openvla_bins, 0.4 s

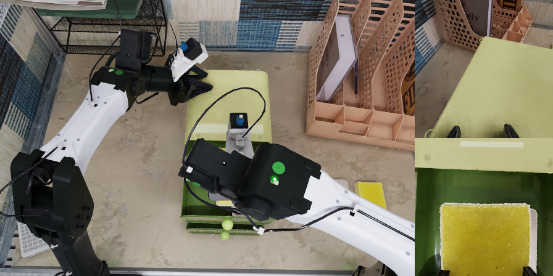R 50 72 613, -4 -1 100, 100 0 4, 56. L -6 -135 750, 87 -4 49, 28 86 -42, 35. Camera 858, -1 -43 -90

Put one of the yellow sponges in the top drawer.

109 127 131 128 126 131 136 128 128 128 128 128 127 97
